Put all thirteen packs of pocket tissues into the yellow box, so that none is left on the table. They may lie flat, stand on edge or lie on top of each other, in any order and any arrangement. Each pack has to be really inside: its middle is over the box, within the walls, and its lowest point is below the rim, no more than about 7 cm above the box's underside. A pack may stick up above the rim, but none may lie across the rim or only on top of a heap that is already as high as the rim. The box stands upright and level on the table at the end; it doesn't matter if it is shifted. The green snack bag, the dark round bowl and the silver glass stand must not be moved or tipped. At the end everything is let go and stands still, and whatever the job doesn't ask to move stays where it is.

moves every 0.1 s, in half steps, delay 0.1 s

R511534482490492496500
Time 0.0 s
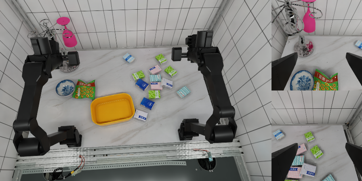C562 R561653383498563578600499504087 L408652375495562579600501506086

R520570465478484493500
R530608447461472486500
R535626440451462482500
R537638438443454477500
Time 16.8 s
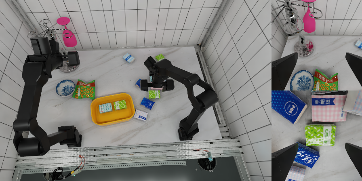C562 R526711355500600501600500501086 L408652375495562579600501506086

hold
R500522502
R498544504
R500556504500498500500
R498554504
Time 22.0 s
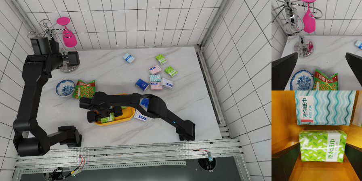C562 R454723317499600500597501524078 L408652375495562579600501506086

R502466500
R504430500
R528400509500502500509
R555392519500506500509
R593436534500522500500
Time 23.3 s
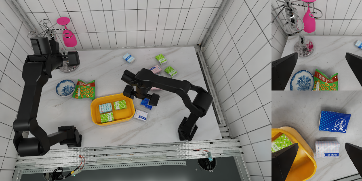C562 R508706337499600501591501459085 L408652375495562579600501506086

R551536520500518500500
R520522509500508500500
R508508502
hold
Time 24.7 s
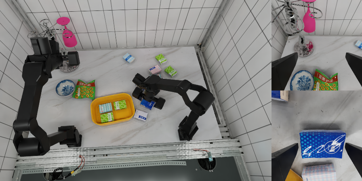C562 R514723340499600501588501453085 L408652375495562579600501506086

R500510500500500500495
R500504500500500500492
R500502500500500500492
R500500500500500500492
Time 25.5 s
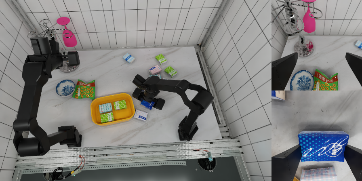C562 R514724340499600501588501453066 L408652375495562579600501506086

R498470498500500500495
R496440496500500500506
R490400494500484500500
R488382491500468498500
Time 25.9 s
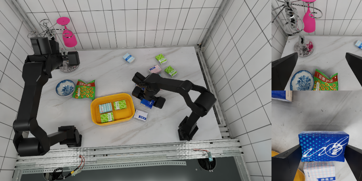C562 R513714340499600501589501455065 L408652375495562579600501506086

R451404474500452500500
R416438456500446500500
R388476449502442500500
R382498448502440500500
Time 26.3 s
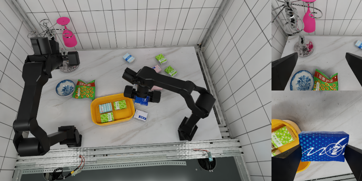C562 R499699333499600501600501490065 L408652375495562579600501506086

R392510453500448500500
R402506455500458500500
R429504469500472498500
R447504476500482498500
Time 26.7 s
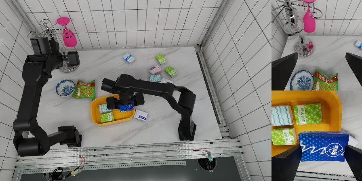C562 R479701324499600500598501521065 L408652375495562579600501506086

R474502489500492500500
R490500498
hold
hold
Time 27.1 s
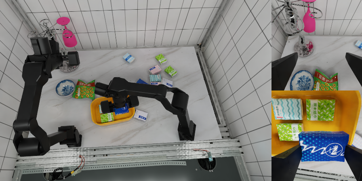C562 R476702323499600500597501524065 L408652375495562579600501506086

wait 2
R498524498
R496548494500502500500
R496568496500504500500
R496574498
R498568500
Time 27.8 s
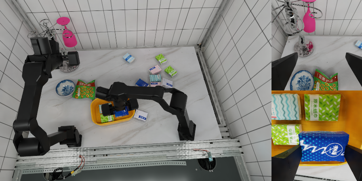C562 R476713322499600500597501523065 L408652375495562579600501506086

R500558500
R500542502
R500530500
R500516500500502500516
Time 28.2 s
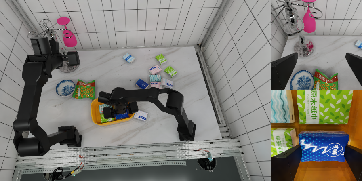C562 R476723322499600500597501523065 L408652375495562579600501506086

R500508500500502500516
R500502500500500500509
hold
hold
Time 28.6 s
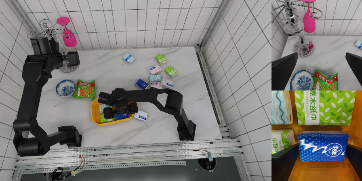C562 R476723322499600500598501522079 L408652375495562579600501506086

hold
R502470500
R504436500
R515404519502504500507
R526390537502506500507
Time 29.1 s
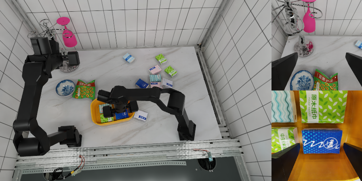C562 R476713323499600500598501521083 L408652375495562579600501506086

R548426576508526498500
R563470605514544497500
R571498617518560495500
R569498617520566495500
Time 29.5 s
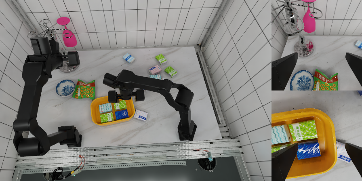C562 R488703341503600509600498495086 L408652375495562579600501506086

R569502617520568497500
R571506617520568497500
R563514607518558497500
R556520597516550497500
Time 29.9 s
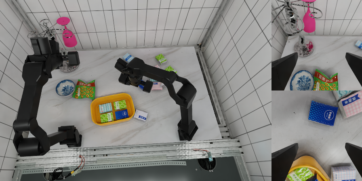C562 R501705364512597519587499451086 L408652375495562579600501506086

R539528566510532496500
R526530543506520498500
R509518518504508500500
R502508506
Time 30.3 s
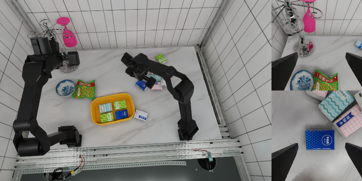C562 R507710374517596522578501438086 L408652375495562579600501506086

hold
hold
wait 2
R502522502
R502546502500496500500
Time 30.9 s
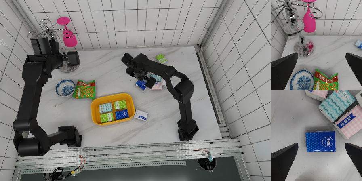C562 R507711374517596523578501438086 L408652375495562579600501506086

R502556502
R500554500498496498500
R500542502
R500532502
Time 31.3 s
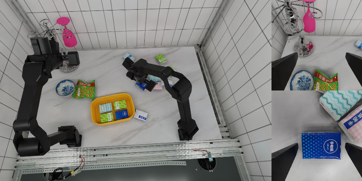C562 R507722374517596522579500439086 L408652375495562579600501506086

R498516500500498500495
R500508500500498500495
R500502500500500500492
R498500500500500500492
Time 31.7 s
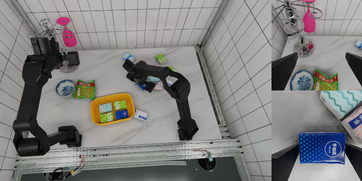C562 R507724374517596523580500440075 L408652375495562579600501506086

R500500500500500500492
R500500500500500500492
R500502500500500500495
R500502500500500500492
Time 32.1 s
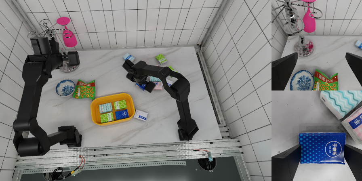C562 R507724374517596523580500440066 L408652375495562579600501506086

R500500500500500500495
R498464496500500500495
R494432494500500500506
R465404474500484502500
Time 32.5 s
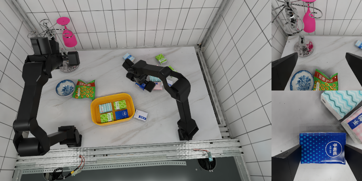C562 R507718374517596522580500440065 L408652375495562579600501506086

R438400453500470500500
R407418434502456500500
R395442425500450500500
R388472421500446500500
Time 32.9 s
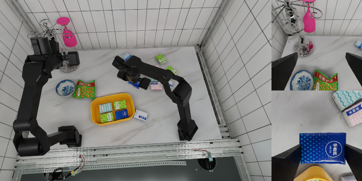C562 R490702363510596526593501463065 L408652375495562579600501506086

R386490419500444500500
R384502418500446498500
R382504418500446500500
R391504425500454500500
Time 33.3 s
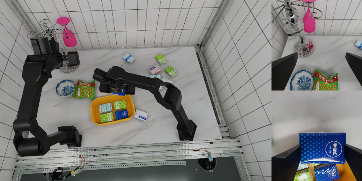C562 R467701347500596528600500500065 L408652375495562579600501506086

R399504431500460500500
R424502448500474500500
R446502461500484500500
R475500483500492500500
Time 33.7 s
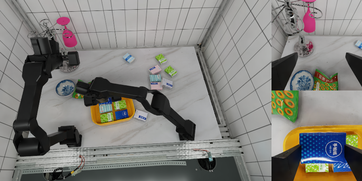C562 R451702336494596527598500521065 L408652375495562579600501506086

R492500494
hold
hold
hold
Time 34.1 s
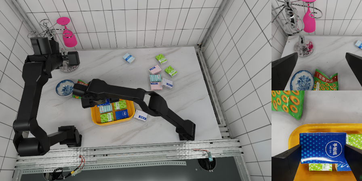C562 R450702335494596527598500522065 L408652375495562579600501506086

hold
R498526504
R498552506
R498564504
R498562502
R500548502
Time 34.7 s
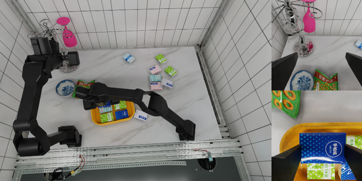C562 R450713336494596527598500522065 L408652375495562579600501506086

R500534502
R500516500500500500516
R500508498502500500516
R500502500500500500509
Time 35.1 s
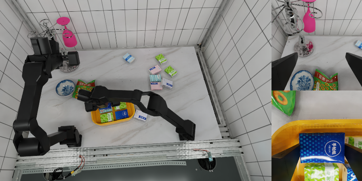C562 R450718336494596527598500522083 L408652375495562579600501506086

hold
hold
hold
hold
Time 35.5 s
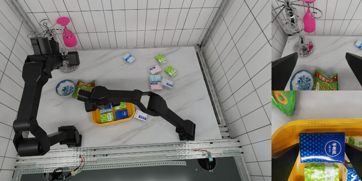C562 R450718336494596527598500522079 L408652375495562579600501506086

hold
R502464500
R506428502
R536420534502498500500
R571434565
R592468594502494500500
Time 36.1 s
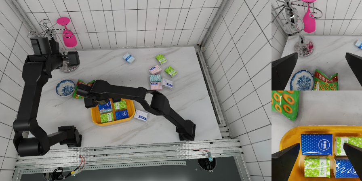C562 R456704342494596528597500523079 L408652375495562579600501506086

R599492601500490500500
R601504601500490498500
R603504603502490498500
R601500601502488500500
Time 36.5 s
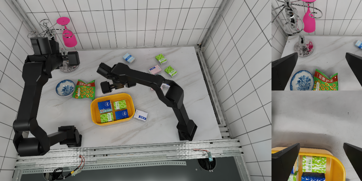C562 R477703362492596527596500529079 L408652375495562579600501506086

R601502601500488498500
R601500603500488498500
R601500603502486498500
R601500601502486500500
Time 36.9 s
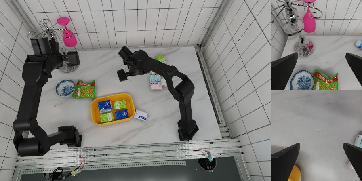C562 R497703383490596527593499537079 L408652375495562579600501506086

R603500601500488500500
R603500603500488498500
R601500603502488498500
R601502603500488500500
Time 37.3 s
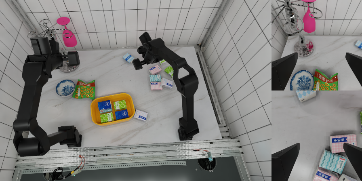C562 R518703403489596526590499544079 L408652375495562579600501506086

R601504601500488500500
R592512594500490498500
R586520588500492498500
R559530563502494500500
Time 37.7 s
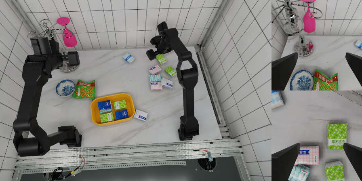C562 R537706422487596525586499550079 L408652375495562579600501506086

R538534540504496500500
R517522519
R502508506
hold
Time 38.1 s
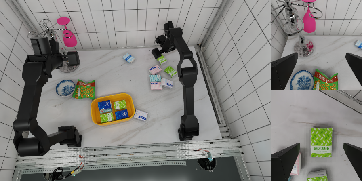C562 R543710427487596526586498552079 L408652375495562579600501506086

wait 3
R502522500500502500500
R506544502498502500500
R506556502
R502552504498502500500
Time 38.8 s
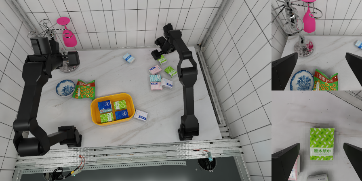C562 R543717427487596525586498551079 L408652375495562579600501506086

R500540502498502500495
R500530502498502500495
R502516500500500500492
R500508500500500500492
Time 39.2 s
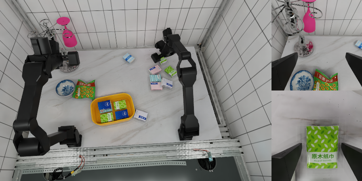C562 R543724428487596524586499550071 L408652375495562579600501506086

R500504500500500500492
R500500502500500500492
R500502500500500500492
R500498500502500500492
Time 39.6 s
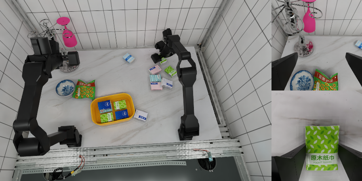C562 R543724428487596524586499550055 L408652375495562579600501506086

R500500500500500500492
R500500502500500500492
R500500500500500500492
R500502498500500500495
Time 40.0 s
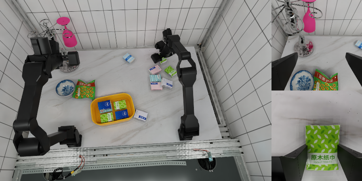C562 R543724428487596524586499550044 L408652375495562579600501506086

R500500500500500500492
R500498500500500500495
R500500500500500500495
R500502500500500500506
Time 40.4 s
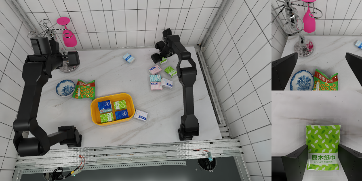C562 R543724428487596525586499550043 L408652375495562579600501506086

hold
hold
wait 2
R498464496
R496428492
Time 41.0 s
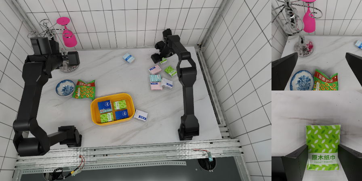C562 R543723428487596525586499550044 L408652375495562579600501506086

R466418458500502500500
R438430423500504502500
R415458400500506502500
R411476394500508502500
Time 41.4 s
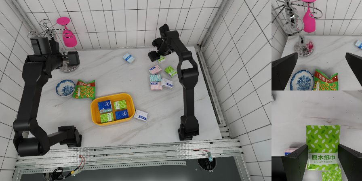C562 R532708415486596525587500549044 L408652375495562579600501506086

R409486392500510502500
R407484392500508502500
R409482392500510500500
R409482392500510500500
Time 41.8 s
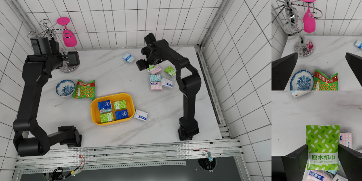C562 R514704393488596526590500543044 L408652375495562579600501506086

R409482392500510502500
R409484392498510502500
R409486390498510502500
R409486390498512502500
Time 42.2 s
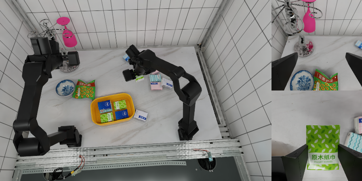C562 R495701372490596526593500537044 L408652375495562579600501506086

R409492390498512502500
R409496392500510502500
R409502394500510500500
R407504392498510500500
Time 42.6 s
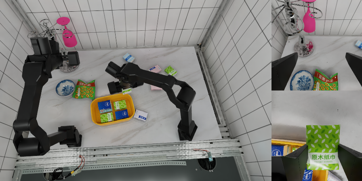C562 R477700350491596527595500530044 L408652375495562579600501506086

R409504392498510502500
R409506392500510502500
R415504400500508500500
R420502406498506500500
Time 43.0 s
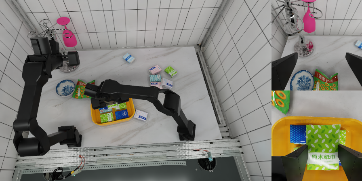C562 R458701328493596527597500524044 L408652375495562579600501506086

R439502431
R456502448
R479500477
R492500492
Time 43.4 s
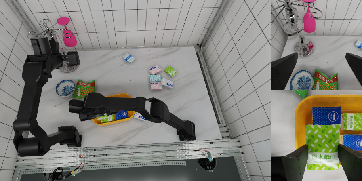C562 R449701317494596527597500523044 L408652375495562579600501506086

hold
hold
hold
hold
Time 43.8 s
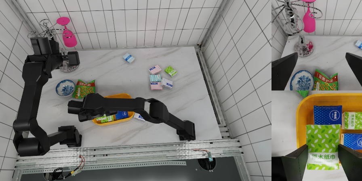C562 R449701318494596527597500523044 L408652375495562579600501506086

hold
R498524502
R498550502
R498562500
R498560502
R498546500
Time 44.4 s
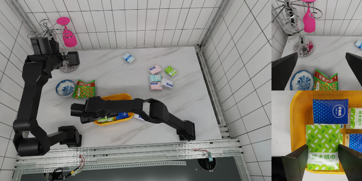C562 R449712318494596527597500523044 L408652375495562579600501506086

R498534500
R500518500500500500516
R500508500500500500516
R500502500500500500509
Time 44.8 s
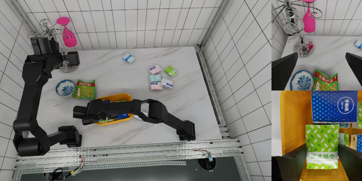C562 R449717318494596527597500523062 L408652375495562579600501506086

hold
hold
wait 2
R502464500
R506430500
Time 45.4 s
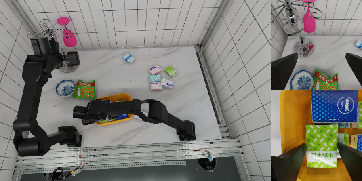C562 R448715318493596527597501523058 L408652375495562579600501506086

R552422504500484500518
R598436509502466500518
R626466510504442500507
R634484508504428500500
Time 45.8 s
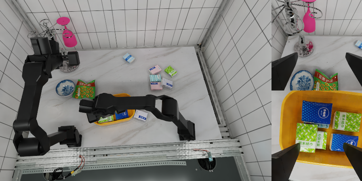C562 R465701319487596526591500542075 L408652375495562579600501506086

R638500508502420498500
R636502508502418498500
R626510508504426498500
R616518507504436500500
